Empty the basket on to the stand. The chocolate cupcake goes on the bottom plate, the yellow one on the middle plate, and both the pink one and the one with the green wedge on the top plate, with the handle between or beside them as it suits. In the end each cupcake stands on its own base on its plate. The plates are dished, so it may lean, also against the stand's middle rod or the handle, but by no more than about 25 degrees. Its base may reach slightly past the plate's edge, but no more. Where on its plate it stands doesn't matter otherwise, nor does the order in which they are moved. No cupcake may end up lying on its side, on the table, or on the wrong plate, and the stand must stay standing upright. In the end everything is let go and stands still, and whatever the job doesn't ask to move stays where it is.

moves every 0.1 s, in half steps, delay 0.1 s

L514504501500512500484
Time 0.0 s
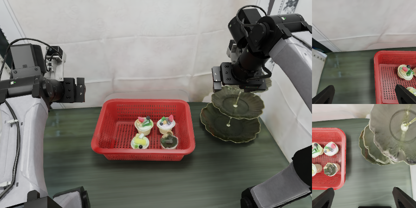C542 R558597379499589546600502498092 L435596381499556583600500501092

L526508500500526500484
L542518499500542498491
L552526495500554498500
L561532492498562498500
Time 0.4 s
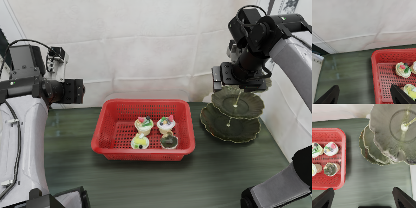C542 R558597379499589546600502498092 L437598381506556583600501492078

L565532490498566496500
L565532486498566496500
L565534484498566494500
L565534480499566492500
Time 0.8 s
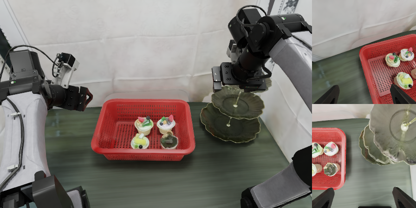C542 R558597379499589546600502498092 L443603381528558577594500466078

L568530478501566492500
L566526476501566490500
L566524474501564488500
L564520472501564488500
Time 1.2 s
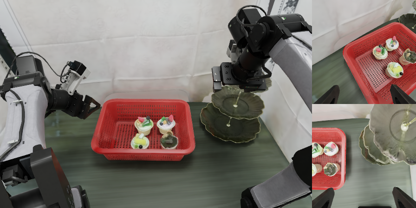C542 R558597379499589546600502498092 L449610380548560564581497442078

L564512472503564486500
L564504474505562486500
L566498476505562486500
L566498474505560484500
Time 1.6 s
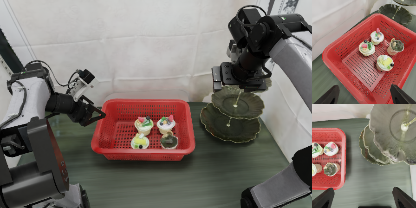C542 R558597379499589546600502498092 L455617379564561546562494422078

L562498474503560484500
L558502474501558484500
L556502476501558484500
L556504476501556484500
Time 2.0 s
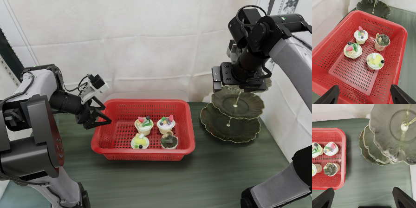C542 R558597379499589546600502498092 L461621378575561525537493407078

L556506478501556484500
L555510480501554484500
L553516481501552486500
L549522483499546486500
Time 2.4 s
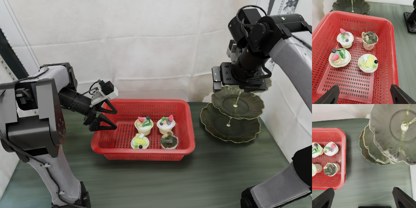C542 R558597379499589546600502498092 L468627378580560504509494401078

L545526485497540488500
L539526485497532490500
L533526486495526490500
L527522490497518492500
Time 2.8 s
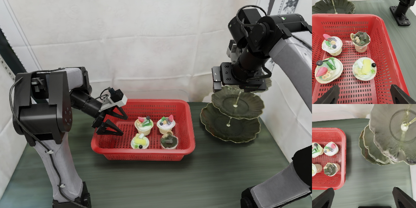C542 R558597379499589546600502498092 L474634377581558488489495401078

L522524493496512494500
L520520495496508494500
L519522491494506496500
L517522487492504495500
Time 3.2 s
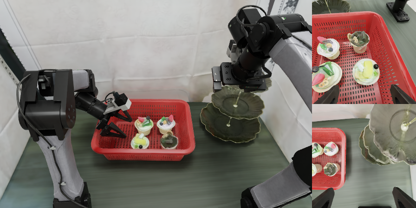C542 R558597379499589546600502498092 L476638379580558485482499402078

L515520487492502495500
L513516489492502495500
L513514489492500497500
L513514489490500497500
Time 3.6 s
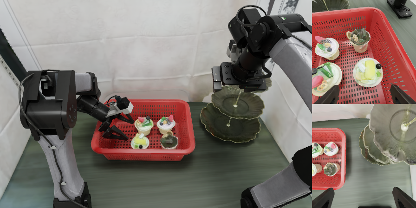C542 R558597379499589546600502498092 L478641379580559485480502402078

L511514487490500497500
L511512489490500497500
L511514487488500497500
L511510485486500497500
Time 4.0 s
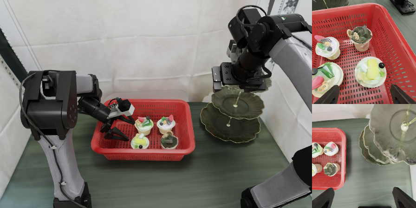C542 R558597379499589546600502498092 L478644380579560487480505402078

L509506483484498497500
L509504481484498495500
L507502480482498495500
L507500480482498495500
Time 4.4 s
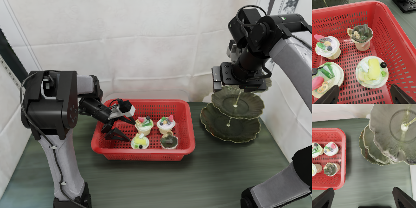C542 R558597379499589546600502498092 L479645380579560487479506402078

L507500480484498495500
L507498480484500495500
L507496482486500495500
L507494486488500495500
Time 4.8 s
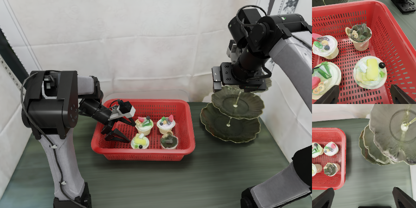C542 R558597379499589546600502498092 L479646379579560485480503402078

L507492492494498496500
L504492496
L504494500
L502494500
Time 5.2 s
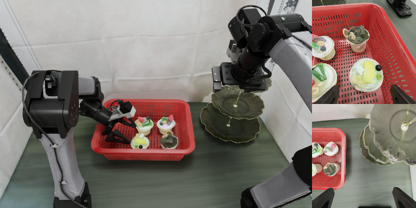C542 R558597379499589546600502498092 L479645378580558483480499402078

L500496500
hold
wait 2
L506508506504500500500
L513518511508498501500
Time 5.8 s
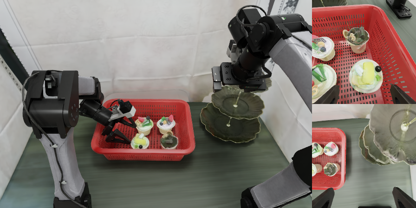C542 R558597379499589546600502498092 L480645378580557483480498402078

L519528509508498501500
L523534510510500501500
L521530513512500499500
L517528515512500499500
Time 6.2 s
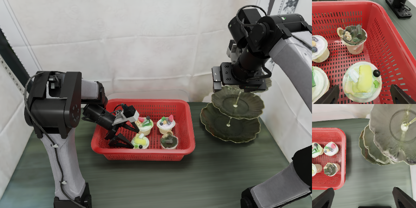C542 R558597379499589546600502498092 L483649375580557481480495402078

L515524517512498499500
L513522517512498499500
L511520517510500499500
L511518517510500499500
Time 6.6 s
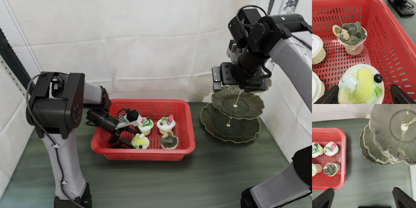C542 R558597379499589546600502498092 L485653375580557481480496402078

L509516517510500499500
L509520513508500501500
L507518512508500501500
L507518514508500501500
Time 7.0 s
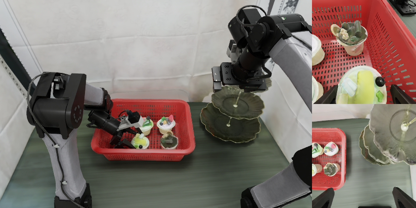C542 R558597379499589546600502498092 L486654374580557482480497402078

L507518512506500500500
L507520510
L505518510
L503514512506500500500
